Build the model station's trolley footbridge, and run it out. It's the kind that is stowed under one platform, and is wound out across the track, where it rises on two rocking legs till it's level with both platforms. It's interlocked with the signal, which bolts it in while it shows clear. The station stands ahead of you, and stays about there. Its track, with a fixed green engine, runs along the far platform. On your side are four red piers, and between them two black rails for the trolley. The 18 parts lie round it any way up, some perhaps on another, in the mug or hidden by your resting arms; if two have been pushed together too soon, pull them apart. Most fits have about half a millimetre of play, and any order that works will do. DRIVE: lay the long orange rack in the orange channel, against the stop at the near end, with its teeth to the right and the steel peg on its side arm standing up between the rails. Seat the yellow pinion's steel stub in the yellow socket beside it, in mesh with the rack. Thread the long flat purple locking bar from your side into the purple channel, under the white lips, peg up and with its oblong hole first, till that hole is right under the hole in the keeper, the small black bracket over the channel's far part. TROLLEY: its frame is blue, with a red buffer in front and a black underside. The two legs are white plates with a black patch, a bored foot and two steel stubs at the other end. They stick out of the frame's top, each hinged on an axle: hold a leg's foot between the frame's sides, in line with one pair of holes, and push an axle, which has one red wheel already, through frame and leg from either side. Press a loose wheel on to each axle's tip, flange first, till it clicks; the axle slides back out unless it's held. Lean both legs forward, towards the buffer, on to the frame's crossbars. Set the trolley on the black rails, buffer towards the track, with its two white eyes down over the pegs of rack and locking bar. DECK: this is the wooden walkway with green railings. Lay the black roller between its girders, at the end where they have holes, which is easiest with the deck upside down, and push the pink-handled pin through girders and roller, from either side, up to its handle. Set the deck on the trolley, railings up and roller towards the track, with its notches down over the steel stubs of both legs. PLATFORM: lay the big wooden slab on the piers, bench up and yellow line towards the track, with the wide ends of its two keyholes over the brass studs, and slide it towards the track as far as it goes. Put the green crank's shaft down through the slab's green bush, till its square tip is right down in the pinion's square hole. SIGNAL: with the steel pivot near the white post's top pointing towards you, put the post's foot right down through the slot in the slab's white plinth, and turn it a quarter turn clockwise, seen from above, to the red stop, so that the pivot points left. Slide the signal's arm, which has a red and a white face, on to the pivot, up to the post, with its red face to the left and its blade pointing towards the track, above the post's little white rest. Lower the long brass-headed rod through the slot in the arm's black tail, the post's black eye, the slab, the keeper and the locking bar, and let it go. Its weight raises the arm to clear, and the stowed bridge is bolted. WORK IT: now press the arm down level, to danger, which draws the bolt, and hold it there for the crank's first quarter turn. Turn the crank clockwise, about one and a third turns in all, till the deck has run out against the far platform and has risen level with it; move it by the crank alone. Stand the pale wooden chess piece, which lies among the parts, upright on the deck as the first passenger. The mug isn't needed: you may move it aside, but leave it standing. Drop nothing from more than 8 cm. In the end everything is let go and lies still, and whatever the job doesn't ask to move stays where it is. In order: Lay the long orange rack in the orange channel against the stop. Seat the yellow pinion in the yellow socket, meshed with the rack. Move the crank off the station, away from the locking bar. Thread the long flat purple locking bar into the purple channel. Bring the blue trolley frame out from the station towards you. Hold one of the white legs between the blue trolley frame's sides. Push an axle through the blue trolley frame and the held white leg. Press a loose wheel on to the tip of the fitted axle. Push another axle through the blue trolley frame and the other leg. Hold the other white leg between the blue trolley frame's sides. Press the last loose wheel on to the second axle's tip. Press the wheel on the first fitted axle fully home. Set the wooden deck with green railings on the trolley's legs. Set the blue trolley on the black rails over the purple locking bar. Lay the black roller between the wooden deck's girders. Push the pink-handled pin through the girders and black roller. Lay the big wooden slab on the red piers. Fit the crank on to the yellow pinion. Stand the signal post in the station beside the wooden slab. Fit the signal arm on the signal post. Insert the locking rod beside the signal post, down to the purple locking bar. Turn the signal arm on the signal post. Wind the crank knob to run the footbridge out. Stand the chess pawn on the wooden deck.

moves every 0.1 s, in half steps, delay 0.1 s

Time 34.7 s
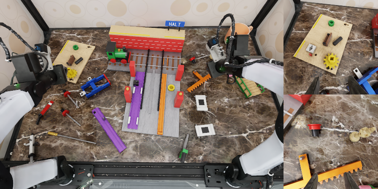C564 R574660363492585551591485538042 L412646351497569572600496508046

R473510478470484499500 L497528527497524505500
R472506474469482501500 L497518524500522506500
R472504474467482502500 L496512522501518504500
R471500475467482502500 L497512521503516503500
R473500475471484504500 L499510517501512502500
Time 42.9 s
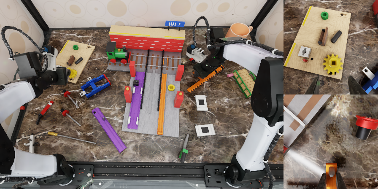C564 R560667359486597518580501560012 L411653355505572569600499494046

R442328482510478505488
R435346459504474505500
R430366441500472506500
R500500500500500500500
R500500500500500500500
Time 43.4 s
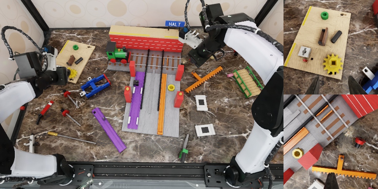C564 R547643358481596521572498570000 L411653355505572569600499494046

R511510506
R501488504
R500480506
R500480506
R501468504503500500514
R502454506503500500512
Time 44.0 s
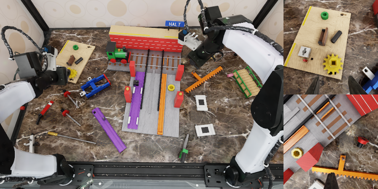C564 R550647358483596520573499568002 L411653355505572569600499494046

R512460508496506495522
R525478507488510492513
R539520503476514484520
R547548496470516481513
R550554491470518481507
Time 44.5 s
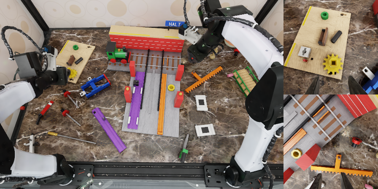C564 R551646362488598515576499565036 L411653355505572569600499494046

R542530490481514487500
R534514494488512489500
R527506498492508491500
R524512500491508492500
R524516500491508492500
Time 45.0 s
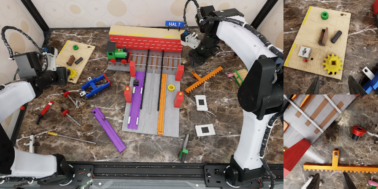C564 R556654361496600506580500561036 L411653355505572569600499494046

R524512497492506494500
R521506497493506495500
R517498498496504495500
R516500500497504497500
R514502498
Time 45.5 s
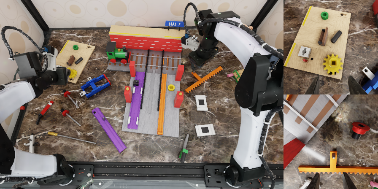C564 R558658361498600502581500559036 L411653355505572569600499494046

R514504498496504498500
R513504499
R513504499
R511498498
R511492501
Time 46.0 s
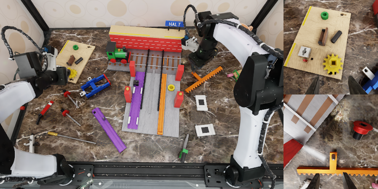C564 R558660361499600500581501558036 L411653355505572569600499494046

R511490501
R511490501
R511490501
R511490501
R508490501
R504492499
R502496496
R499498496
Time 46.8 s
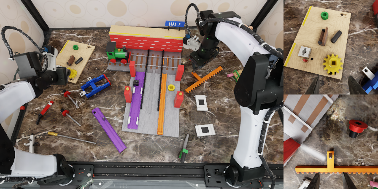C564 R560659361499600501582500557036 L411653355505572569600499494046

R499498496
R500498497
hold
R500498497
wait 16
R500504500
R500510497
R502524496502500499500
R505540493
R505548493
R504540499506500498500
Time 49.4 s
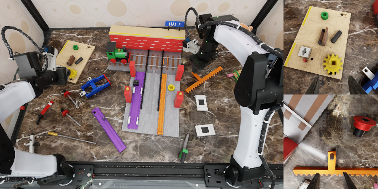C564 R560664359500600497582502557036 L411653355505572569600499494046

R502528506507500499500
R501522507507500499500
R501518507507500499500
R501520504
R501522502
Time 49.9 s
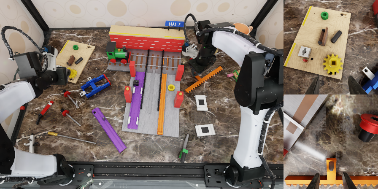C564 R561669359501600499582500557036 L411653355505572569600499494046

R501518502
R500520500
R500524497
R500520497
R500516497
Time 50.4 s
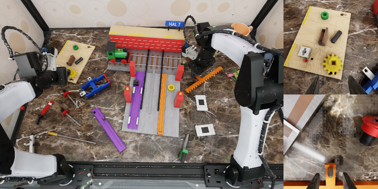C564 R561671360501600501582499557036 L411653355505572569600499494046

R500514497
R500514497
R500514494
R500514494
R500514494
R500514494
R500514494
R500514494
R500514494
R500514494
R500514494
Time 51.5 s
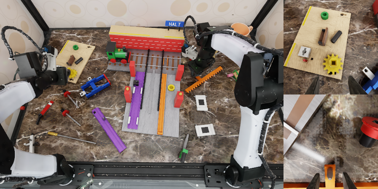C564 R561671360501600502582499557036 L411653355505572569600499494046

R500512494
R500508497
R500506497
hold
hold
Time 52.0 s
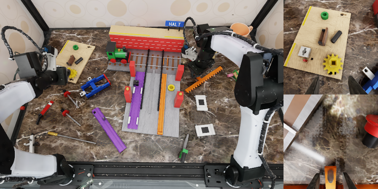C564 R561673359501600501582499557036 L411653355505572569600499494046

hold
hold
R500500500500500500463
R500500500500500500463
R500500500500500500484
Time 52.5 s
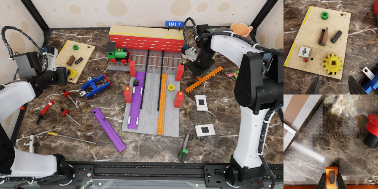C564 R561673359501600501582499557016 L411653355505572569600499494046

R500500500500500500484
R500500500500500500484
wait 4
R500490500
R500482500
R500460497
R500436497
R501404486
R503378476
R506356452
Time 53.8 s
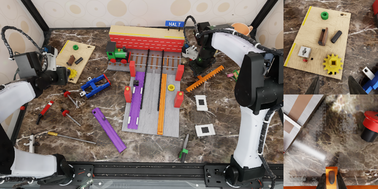C564 R561667358501600498582500557016 L411653355505572569600499494046

R510338438
R501344431507498502490
R491358426504494502490
R466396427503484503490
R441426432501474504490
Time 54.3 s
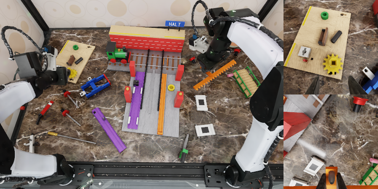C564 R561644347501600501581499558016 L411653355505572569600499494046

R440448446502472506490
R437462446502470506490
R434466446504466507490
R435466450505468509490
R429462448506464510490
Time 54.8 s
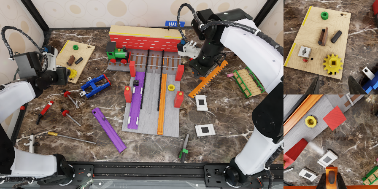C564 R549640338500600500569500573016 L411653355505572569600499494046

R429460445508464512490
R438464450509466511490
R437464446509464513490
R436464444509462513490
R443466449509466513490
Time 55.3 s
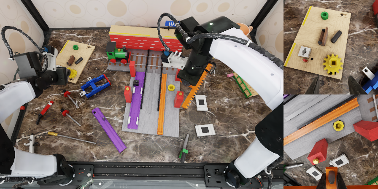C564 R537638328497600501551501586016 L411653355505572569600499494046

R440466443509464513490
R441468438507462515490
R449468444507466515490
R445470439506464516490
R446472435506462516490
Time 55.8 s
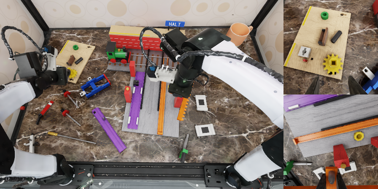C564 R527636316493600501531502595016 L411653355505572569600499494046

R454476444506468513490
R450496464506474513490
R447516485506478513490
R447538506505484512490
R446554520505488512490
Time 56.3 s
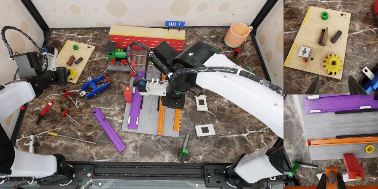C564 R519639309490599501516501599016 L411653355505572569600499494046

R445564532504492510490
R451564532504494510490
R453554528504496510490
R459542523505496512490
R463532519504496510490
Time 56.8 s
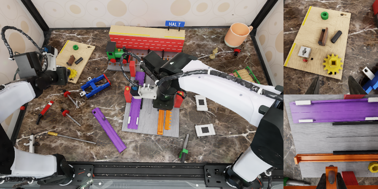C564 R513654314490599500515501599016 L411653355505572569600499494046

R471518512504496510490
R474514507502496509490
R479514503502496509490
R480514501501496507490
R482516500500496506490
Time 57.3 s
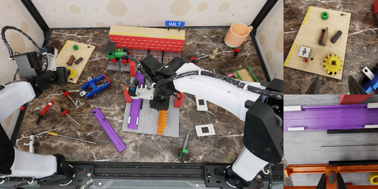C564 R511659316488599502515500599016 L411653355505572569600499494046

R482512500500496506490
R483508499501496507490
R485508497500496506490
R486510496500496506490
R486504496500496506490
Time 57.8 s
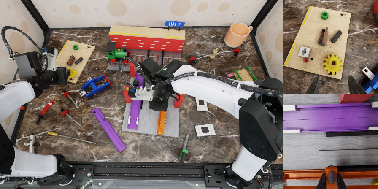C564 R510662317488599502515500599016 L411653355505572569600499494046

R486500496500496506490
R486496496500496506490
R486494496500496506490
R486494496500496506490
R488496495500496506490
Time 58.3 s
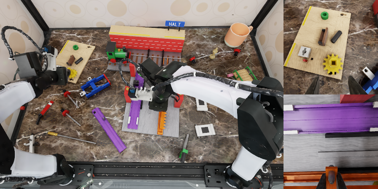C564 R510663317488599502515500599016 L411653355505572569600499494046

R488496495500496506490
R488494495500496506490
R488494495500496506490
R488492495500496506490
R488492495500496506490
R488492495500496506490
R488492495500496506490
R488492495500496506490
R488492495500496506490
R488492495500496506490
R489494496498496504490
R492494497
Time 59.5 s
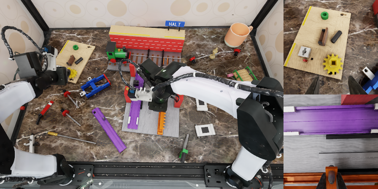C564 R509663316487599501514501599016 L411653355505572569600499494046

R494494500
R496494501
R496494501
R496494501
R496494501
R497494503
R497494503
R497494503
R497494503
R494500502503498503490
R494504502505498503490
R494510500505498503490
R495514497505498503490
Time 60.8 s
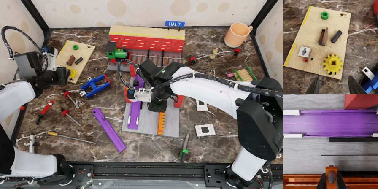C564 R508664316485599501512500599016 L411653355505572569600499494046

R499516498
R497514503
R498514504
R498514504
R501514502
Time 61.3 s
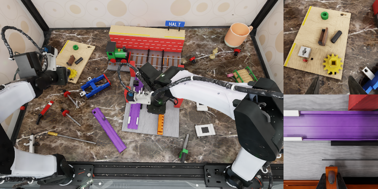C564 R508666315484599502511499599016 L411653355505572569600499494046

R501510502
R503510503
R504508502
R504508502
R504508502
R503508500
R504508502
R504508502
R503510500
R503508500
R504508502
R504508502
R503508500
R504508502
R504510502
R504508502
R503508500
R504508502
R503508500
R504508502
R504508502
R503510500
R504508502
R504508502
R508510501
R514510498
R517512498500502497490
R520512499500502494490
R517514498499502490490
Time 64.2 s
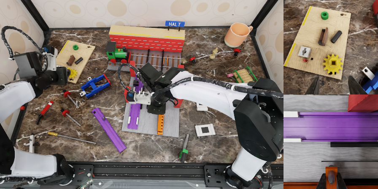C564 R507667316483598503511499599016 L411653355505572569600499494046

R517516498499502487490
R517518498498502483490
R514518501499502480490
R514520501497502479490
R516520500499504477490
R516520500499504477490
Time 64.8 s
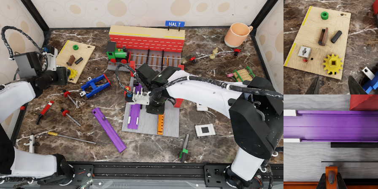C564 R507667316489599502511499599016 L411653355505572569600499494046

R516520500499504477490
R513522499499504480490
R509522498498504483490
R509520498498504486490
R511520498499504487490
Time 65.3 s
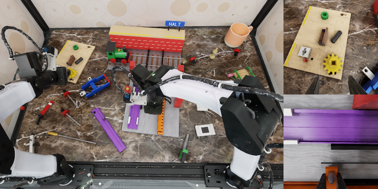C564 R507668315496600501510499599016 L411653355505572569600499494046

R511520498499504490490
R510518499501504492490
R510520499501504492490
R510520499501504492490
R510518499499504493490
R510520499499504493490
R510520499499504493490
R510518499501504492490
R510518499501504492490
R510520499501504492490
R510520499499504493490
R510520499499504493490
R510520499499504493490
R510520499501504492490
R511518498501504492490
R511520498501504492490
R511520498499504493490
R511520498499504493490
R511520498499504493490
R511520498499504493490
R511520498501504492490
R510518499499504493490
R510518499499504493490
R509514498499504493490
R509510498499502493490
R504500499499502496490
R501490502502502499490
R500480503503500503490
R500470503502500506490
R503462503503502513490
R504454502504502520490
R504454502506502522490
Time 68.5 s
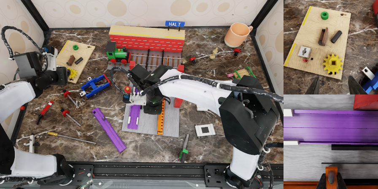C564 R507667315494600501510499599016 L411653355505572569600499494046

R502460506507502523490
R499474508504502517490
R498486507503502513490
R497486508504500510490
R498484507505500509490
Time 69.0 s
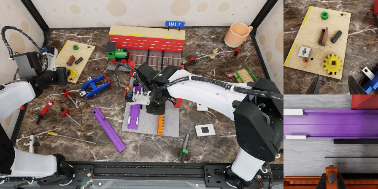C564 R508665314488599502511500599016 L411653355505572569600499494046

R499482508504500507490
R501480507504502507490
R501480507504502507490
R501480507505502506490
R501480507505502506490
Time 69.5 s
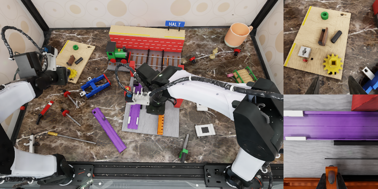C564 R507665314487599502511500599016 L411653355505572569600499494046

R502480506504502505490
R502480506504502505490
R502480506504502505490
R502480506504502505490
R502480506504502505490
R502480506504502505490
R502480506504502505490
R501484504
R501494502
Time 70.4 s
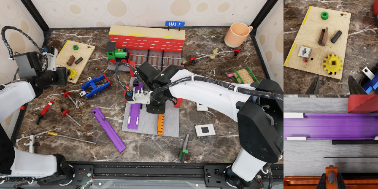C564 R507662315485599504512498599016 L411653355505572569600499494046

hold
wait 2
R503506500
R504512502
R503516503498500501490
R502516506
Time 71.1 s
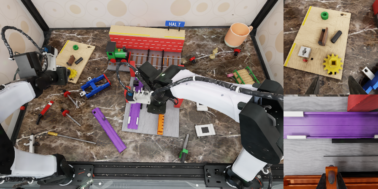C564 R508664315485599503512498599016 L411653355505572569600499494046

R500518506
R498522504498500504490
R497524503
R496526501
R494520502
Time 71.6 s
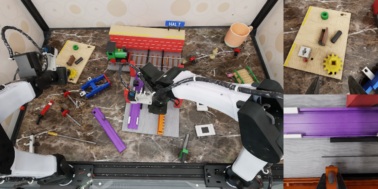C564 R509666315484599504513499599016 L411653355505572569600499494046

R494516502
R496514501
R496514501
R497514500
R497514500
R497514500
R497516500
R497514500
R497514500
R497516500
R497516500
R497514500
R499516498
R499516498
R499516498
R499516498
R499516498
R499514498
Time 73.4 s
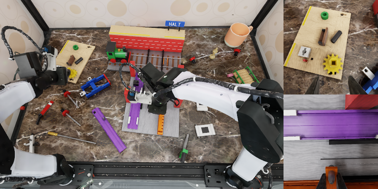C564 R508666316483598504513498599016 L411653355505572569600499494046

R499512498
R500510500
R502510499
R502510499
R502510499
R502510499
R506510498
R511512498
R513512497499500496490
R516514497499500493490
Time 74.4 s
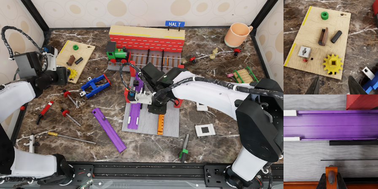C564 R508667316482598503513499599016 L411653355505572569600499494046

R516514497498500489490
R516516497498500486490
R516518497497500481490
R513518497497500479490
R513520497497500479490
R514520498497502479490
R514520498497502479490
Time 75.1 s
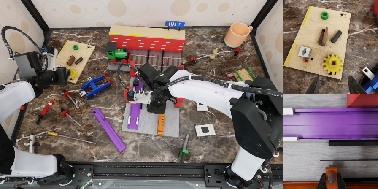C564 R508667316487599502512500599016 L411653355505572569600499494046

R514520498497502476490
R511522498497502479490
R507522496499502480490
R510520496500502484490
R510520496499502487490
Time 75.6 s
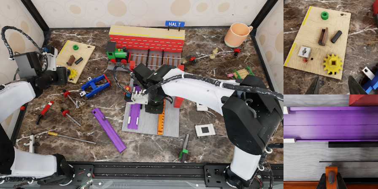C564 R508668316495600501512500599016 L411653355505572569600499494046

R510520496499502490490
R510520496499502490490
R510520496499502490490
R510520496499502490490
R510520496499502490490
R510520496499502490490
R509516498499502490490
R507512496501500492490
R506502498500500494490
R504492499
R504482499500500497490
R500470500500500500490
R503462500
R503452500
R502454499
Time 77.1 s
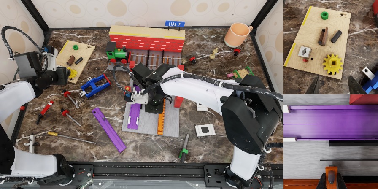C564 R508667316496600500512500599016 L411653355505572569600499494046

R503458497502498499490
R502466499
R500470500
R498472501
R500472503
